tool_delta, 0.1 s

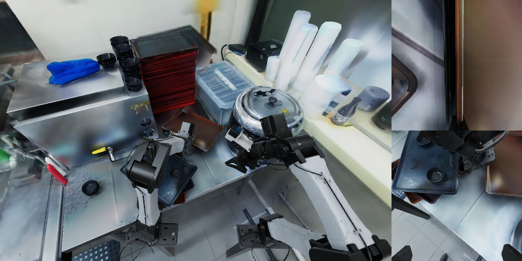R 147 536 339, -61 72 32, 47 1 88, 86. L -34 770 569, 8 78 62, 44 -58 68, 2. Camera 829, 1 76 65, 100 -2 0

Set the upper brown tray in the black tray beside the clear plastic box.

R500500500500500500501 L510527502489509497498
